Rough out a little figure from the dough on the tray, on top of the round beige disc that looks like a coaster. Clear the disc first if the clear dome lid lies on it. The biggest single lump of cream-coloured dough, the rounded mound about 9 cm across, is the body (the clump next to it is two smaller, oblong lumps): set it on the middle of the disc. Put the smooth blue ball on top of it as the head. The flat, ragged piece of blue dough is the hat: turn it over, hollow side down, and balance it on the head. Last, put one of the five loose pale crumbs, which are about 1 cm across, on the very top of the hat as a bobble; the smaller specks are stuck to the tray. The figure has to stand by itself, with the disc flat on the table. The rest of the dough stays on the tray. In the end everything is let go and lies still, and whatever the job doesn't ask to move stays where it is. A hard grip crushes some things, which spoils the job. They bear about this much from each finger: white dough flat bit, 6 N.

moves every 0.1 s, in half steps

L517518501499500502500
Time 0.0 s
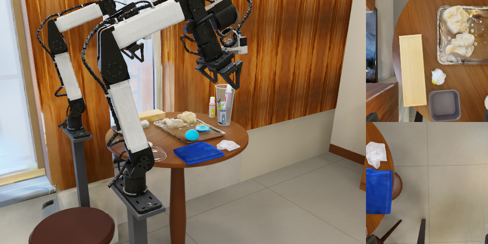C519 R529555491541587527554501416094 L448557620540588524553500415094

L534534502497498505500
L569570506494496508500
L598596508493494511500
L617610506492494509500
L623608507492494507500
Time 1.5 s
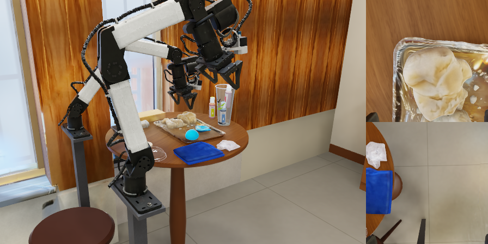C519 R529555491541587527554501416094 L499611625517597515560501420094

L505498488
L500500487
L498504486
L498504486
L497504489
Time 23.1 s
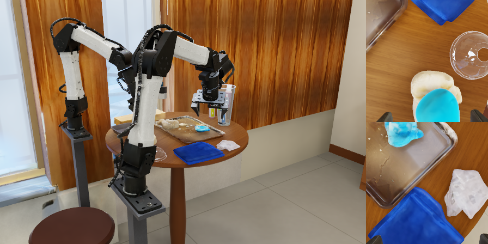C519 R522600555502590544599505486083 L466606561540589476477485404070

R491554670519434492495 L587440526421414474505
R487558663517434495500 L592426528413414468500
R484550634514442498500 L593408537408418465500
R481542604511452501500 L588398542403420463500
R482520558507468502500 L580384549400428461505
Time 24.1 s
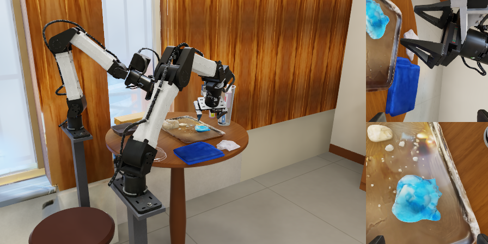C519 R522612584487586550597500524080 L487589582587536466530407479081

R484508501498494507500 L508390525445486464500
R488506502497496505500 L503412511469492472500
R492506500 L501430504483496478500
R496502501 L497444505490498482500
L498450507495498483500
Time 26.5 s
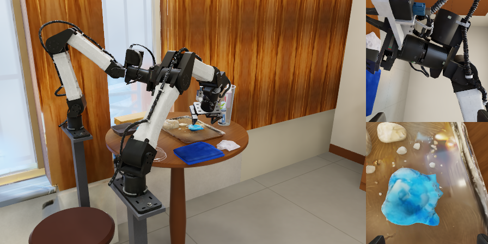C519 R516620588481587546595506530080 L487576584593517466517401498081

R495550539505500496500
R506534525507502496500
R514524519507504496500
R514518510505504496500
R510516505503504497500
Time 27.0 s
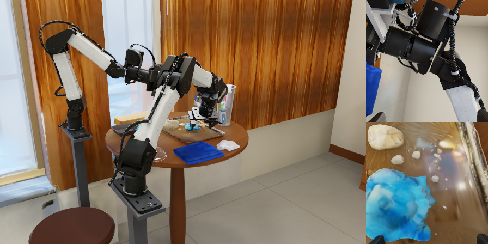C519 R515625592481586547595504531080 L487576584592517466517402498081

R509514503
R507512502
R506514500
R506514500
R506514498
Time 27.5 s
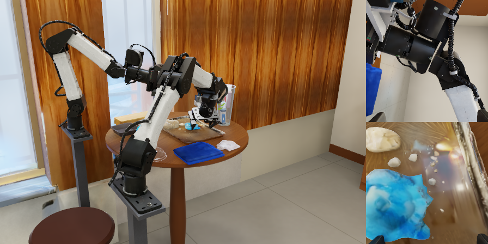C519 R515626593481585549595503530080 L487576584592517466517402498081

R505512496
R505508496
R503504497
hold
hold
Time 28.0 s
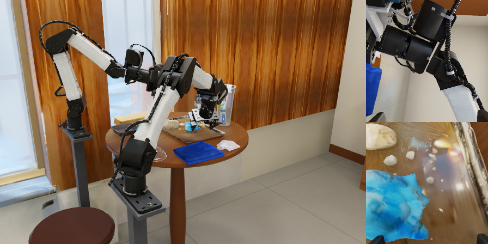C519 R516627593482586549595503530080 L487576584592517466517402498081

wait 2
R499498498
R499492498
R499486498
R498478499
R496464499
R492450500
R475436508500492500500
R457426515502486499500
R444430517502482499500
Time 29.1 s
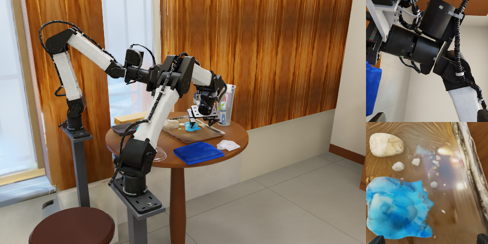C519 R513623594481586548595504531080 L487576584592517466517402498081

R440442514502478499500
R457452505502482499500
R477458501502488499500
R489460499504492501500
R494460502504494501500
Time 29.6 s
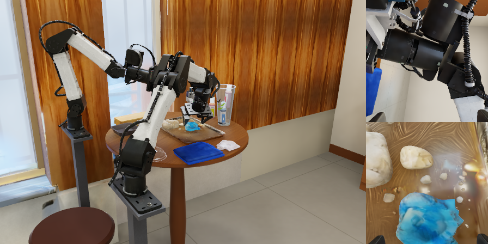C519 R507621595478587545593504537080 L487576584592517466517402498081

R494460502506494500500
R494460502506494500500
R494464502506494500500
R495466504506496500500
R497468503506496500500
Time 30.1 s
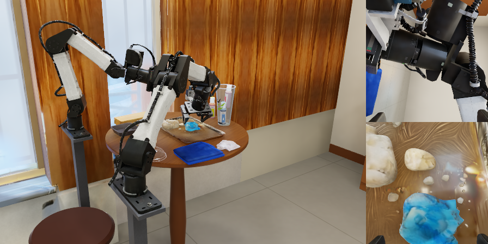C519 R506619595477586545592504539080 L487576584592517466517402498081

R499474502
R498478501
R502480501
R502484501
R502494501
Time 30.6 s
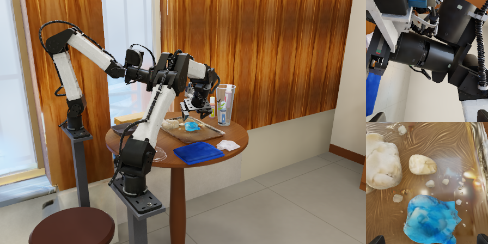C519 R506616595476585546592504540080 L487576584592517466517402498081

hold
R502506499
R502506499
R502506499
R502506499
R502506499
R502506499
R502506499
R502506499
R501510502504502499500
R501512504510502499500
R499520504522502497500
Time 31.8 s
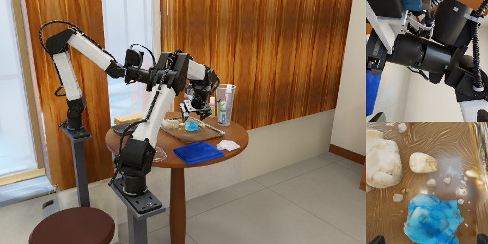C519 R505618594476585547592503540080 L487576584592517466517402498081

R499516511534502494500
R502508520544504493500
R507498536550504491500
R510496545541504492500
R511498549534504494500
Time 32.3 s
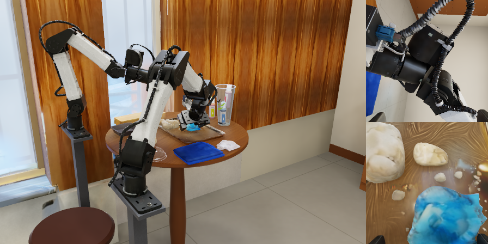C519 R504625593479577560592495539080 L487576584592517466517402498081

R509498543524502495500
R504510532515502500500
R499520517507502502500
R495526512
R494528508
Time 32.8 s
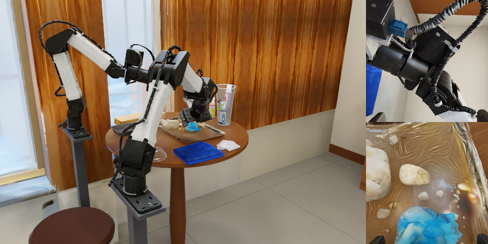C519 R506622597481572566592489538080 L487576584592517466517402498081

R494530506
R493532504
R493532504
R492532502
R493534498
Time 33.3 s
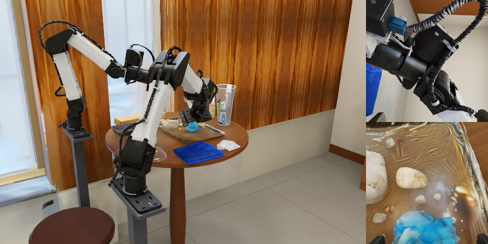C519 R506623598481571568592489537080 L487576584592517466517402498081

R494528495
R497514497
hold
R499494502
R499496502
R498496501
R498496501
R498496501
R500496500
R498496501
R500496500
R498496501
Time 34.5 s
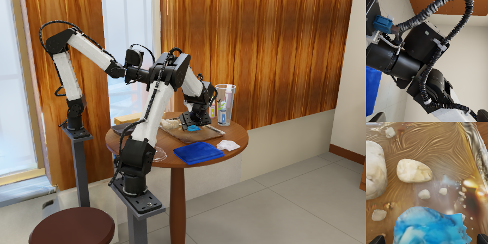C519 R506626598481572566592491537080 L487576584592517466517402498081

R500496500500500500472
R500496500500500500472
R500496500500500500485
R500496500500500500494
R500498500500500500494
R500496500500500500494
R500482500500500500504
R500466500
R499444496497506511500
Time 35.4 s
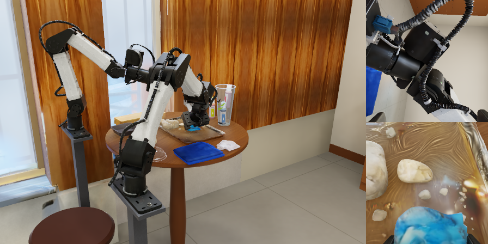C519 R506626598480573566593491537058 L487576584592517466517402498081

R496424493494514523500
R489416485487528548500
R487412479485542567500
R484412474479552582500
R486416469475558589500
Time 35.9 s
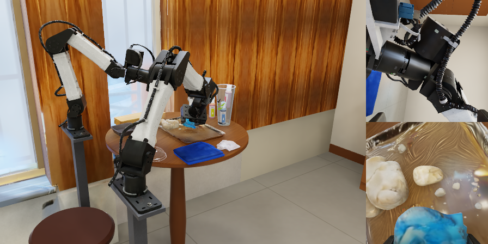C519 R502620595469572562595526517058 L487576584592517466517402498081

R490418466470560593500
R488416466468560595500
R486410467464560595500
R484404467464558595500
R484400467459556594500
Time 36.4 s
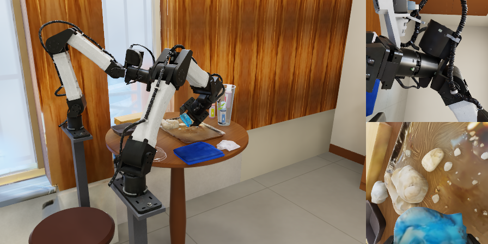C519 R500614590453565560565571473058 L487576584592517466517402498081

R483398465458556594500
R485398465455554593500
R485398463453552594500
R487396464449550595500
R487394464447548593500
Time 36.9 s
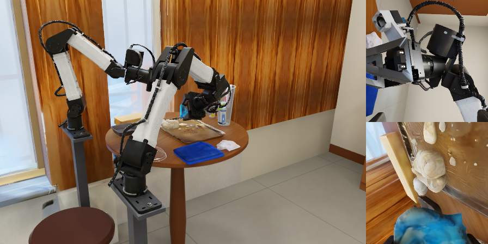C519 R498606585442555560512579440058 L487576584592517466517402498081

R486392462445546594500
R486392460443544595500
R488390460441542595500
R490386461441540595500
R490386461439538596500
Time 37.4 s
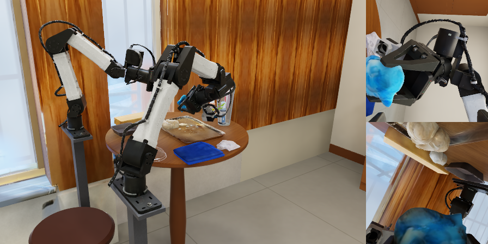C519 R497594580431540561453540421058 L487576584592517466517402498081

R490384459438536598500
R491392463444530586500
R494402466453524573500
R496420474469516551500
R496436478483510532500
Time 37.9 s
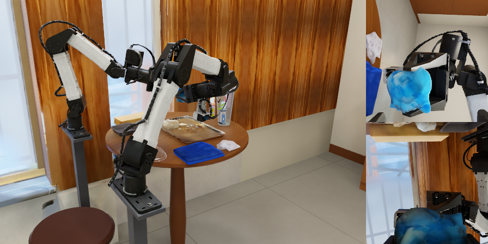C519 R496586577427529562434493425058 L487576584592517466517402498081

R497446482491506519500
R497450482496504514500
R497452484499502511500
R497454484500502508500
R498458486500502506500
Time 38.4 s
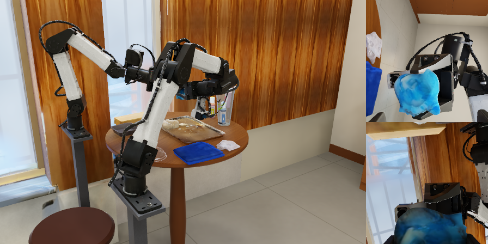C519 R496582576427526563433488427058 L487576584592517466517402498081

R498470488
R498486494
hold
R500508500
R501510502
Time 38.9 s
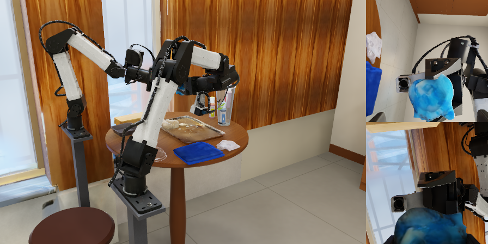C519 R496578575427525563433487427058 L487576584592517466517402498081

R501508502
R503508503
R503508503
R501508502
R502510501
R502510501
R501510502
R501508502 L510500491
R501508502 L519502482
R501508502 L536500468501502498500
R501508502 L549490454502502493500
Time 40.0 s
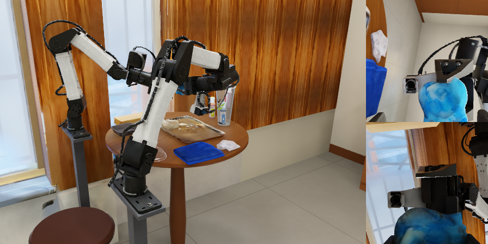C519 R496578575427525563433487427058 L490581581591521465521402497081

R501508502 L554480450501502489500
R501508502 L555474454500500487500
R501508502 L545472468500498487500
R502508501 L535472477499496490500
R499506502 L522476483500498492500
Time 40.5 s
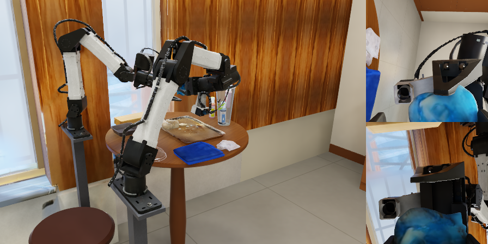C519 R497578574427525564432486428058 L498581574591520464519402495081

R497506503 L512480486498500492500
R496502501 L508480493498498492500
R496500501 L507480496498498492500
L507480496498498492500
L506480494498500494500
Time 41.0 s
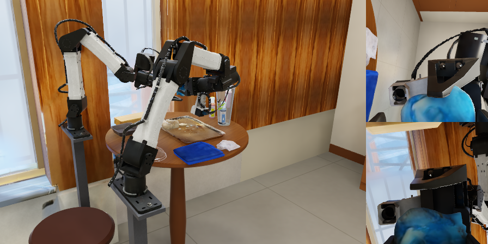C519 R496579575427525563432486428058 L499580573592519465518402495081

L505484494
L505486496
L503492497
L502496499
hold
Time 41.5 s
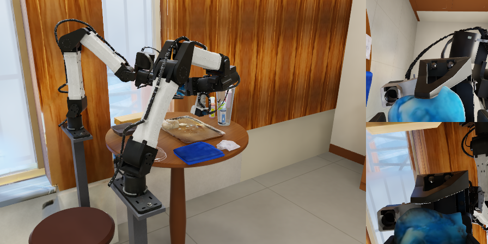C519 R496579575427525563433486428058 L500578573592517464516401496081

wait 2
L502506499500500500492
L506510498500500500492
L506510498500500500487
L502506499500500500491
hold
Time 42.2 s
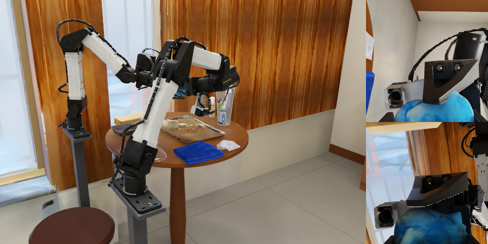C519 R496579575427525563433486428058 L500580573592517464517402496066

L499496498
hold
hold
L499498498499500498481
L500498500500500500481
L498500501500500500489
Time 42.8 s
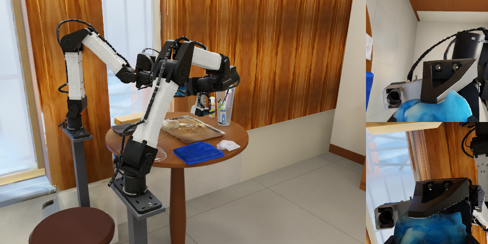C519 R496579575427525563432486428057 L500580572592517464516401496054

L498498501500500500494
L498498501500500500494
L498498501500500500494
L498498501500500500504
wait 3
R500500500500500500523
R500500500500500500523
R500500500500500500514
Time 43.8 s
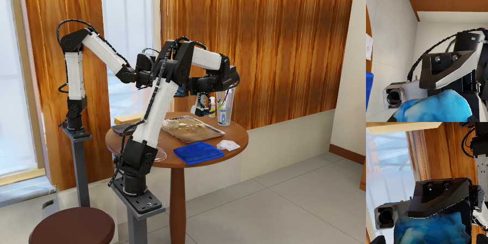C519 R496579575427525563433486427079 L500580573592517465516401496054

hold
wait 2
R510502491
R518504484
R530510468503498495500
R540514454501498489500
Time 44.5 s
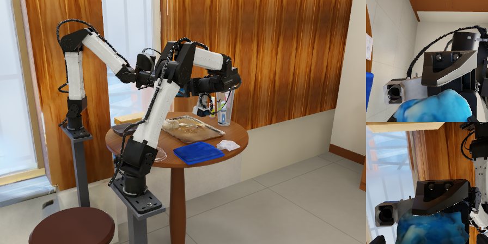C519 R498579573427525563433492426079 L500580573592517465516401496054

R532522448508490464500 L495508491511502503500
R515530447516482441500 L491518484521504506500
R502532451522472420500 L476538468550514514500
R501530454526468406500 L464552457575522519500
R508520452529464397500 L449558455592532520500
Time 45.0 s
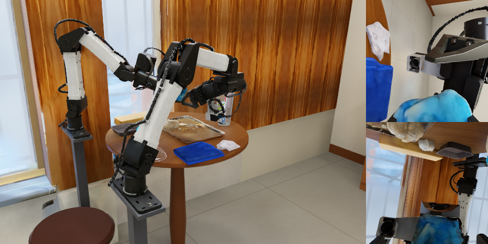C519 R503587566433545559445522420079 L496585566587531462522406474054

R518510457533462388500 L437564458601540522500
R531506464534458383500 L420572472603546523500
R540510467530458384500 L411574481604552525500
R551508470525458384500 L397570490602558526500
R562504469523458382500 L390562496598564527500
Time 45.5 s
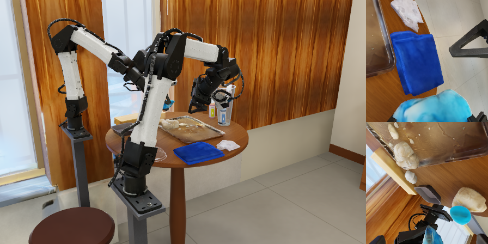C519 R506590559456572554493557418079 L482594558570562464514439422054

R570492468518456380500 L382552504594570528500
R577480470517456376500 L377546514592574528500
R585468470510458376500 L371538522588580528500
R588460467506460375500 L365532530585582531500
R594448465499462373500 L381524534571572529500
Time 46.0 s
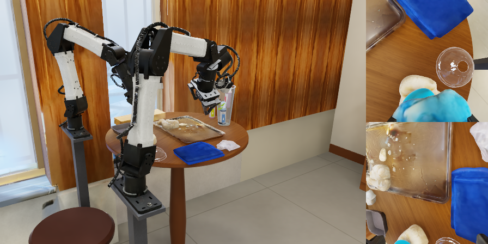C519 R516589552494585552552547428079 L462598557546585474478483404054

R597440460495466372500 L398518535560562526500
R588434465493472387500 L430516532541540519500
R579432470494480404500 L456514526527524515500
R562442483498490432500 L474510518516512510500
R543456491501496454500 L483506513511508507500
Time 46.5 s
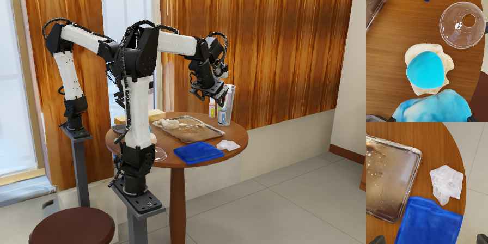C519 R525584546527583549579510440079 L453599560535592482459498409054

R530464497503500470500 L486504510508506506500
R523466499506502477500 L488502510508504506500
R519466501507504481500 L490502509506502505500
R517466501507504483500 L494502506
R515470500508504485500 L495502504
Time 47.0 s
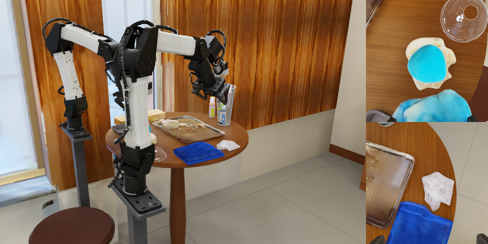C519 R527582546534580549580503440079 L451599561533593484457500410054

R510476499507502489500
R506488500505502494500
hold
R500504500
R500506500
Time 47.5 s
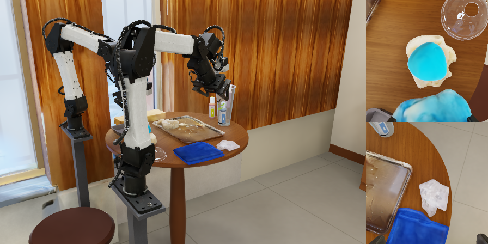C519 R528579546537577551580501439079 L451599561532593485457500410054

R498506501
R498504501
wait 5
L513508494
L526516488
L546532480
L567548471499498498500
L561558473
L550554479
L535544485
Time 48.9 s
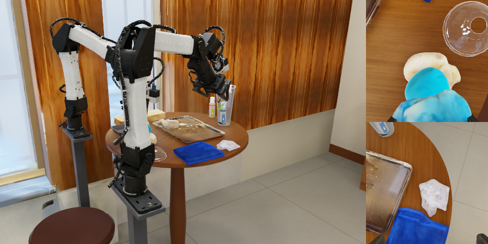C519 R528579546537577551580501439079 L459606558532593485457500410054

L524544491
L511546497
L502548501
L499544502504498507500
L499540502504498507500
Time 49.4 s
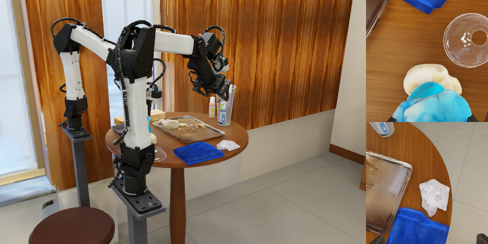C519 R528579546537577551579502439079 L461607557535592483457500410054

L497538503504498507500
L497536503502498506500
L497534503502498506500
L495530504502498506500
L497520503
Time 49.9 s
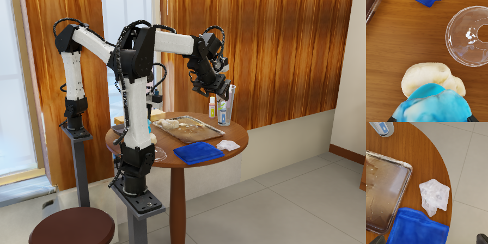C519 R528579546537577551579502439079 L461611557533593485458500409054

L498508501
hold
hold
hold
hold
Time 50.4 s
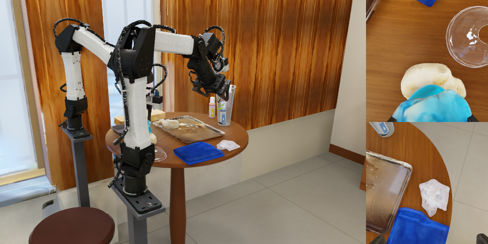C519 R528579546537577551579502439079 L461612557533593485458500409054

L499502502501500502527
L499502502501500502527
L498502501501500502516
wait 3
L497488503
L493478504
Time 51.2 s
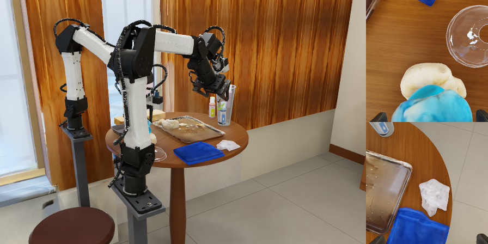C519 R528579546537578551579502439079 L461612557533593485458500409079

L487452506
L483426505
L502410520
L519404536498498492500
L558436568499494496500
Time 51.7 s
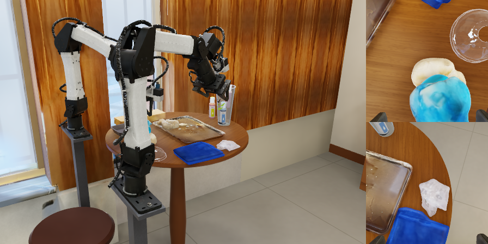C519 R528579546537578551579502439079 L462604561533594487461501408079

L586468591499494498500
L607496599499496502500
L613514595499500504500
L617508588499512502500
L620492587498522499500
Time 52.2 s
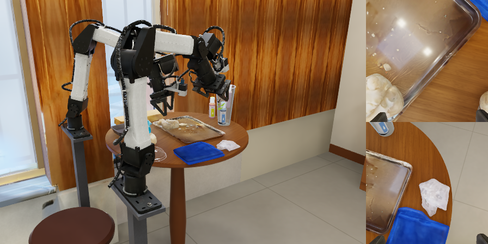C519 R528579546537578551579502439079 L486605584532594492471502404079

L620486587495522497488
L613488585496518499488
L590526571495508504460
L574562557495500506460
L544582535494498508468
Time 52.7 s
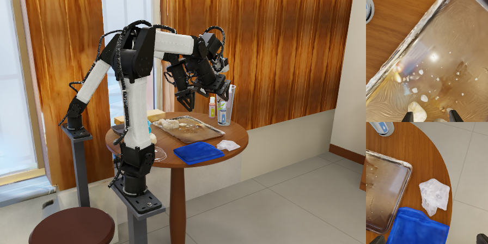C519 R528579546537578551579502439079 L508612603532594492472502404028

L536580523495496506487
L530538508496500499495
L530500503497502490500
L530478501498502488500
L525474501497502489500
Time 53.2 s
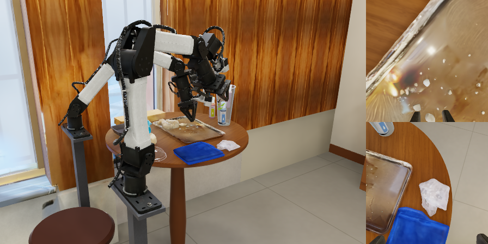C519 R528579546537578551579502439079 L509622605527596492473500404020

L523476501497502490500
L521478500497502490500
L514484498496502493500
L505494496
L503498497
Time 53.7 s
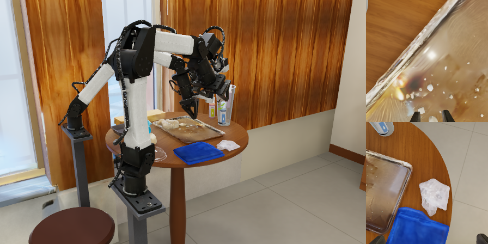C519 R528579546537578551579502439079 L511619605531595491473499404020

L501498498
hold
hold
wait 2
L504512499502504499500
L510524499502508499500
